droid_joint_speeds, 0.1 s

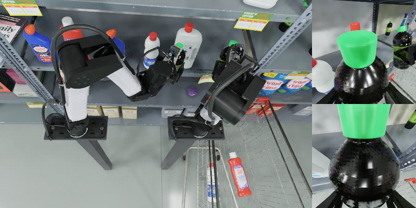R joints -39 70 13 22 -23 -16, 275 -365 -244, 83 -16 -53, -19 -98 0, 67. L joints -67 105 35 53 -33 -8, 254 -137 -198, 81 -53 -23, -55 -83 -2, 67. Camera -253 10 476, 42 -9 -90, -2 -100 9

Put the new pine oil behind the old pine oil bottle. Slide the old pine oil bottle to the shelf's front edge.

[-0.03, 0.53, 0.07, 0.61, -0.35, 0.02, 0.71, 0.00, 0.00, 0.00, 0.00, 0.00, 0.00, 0.72]
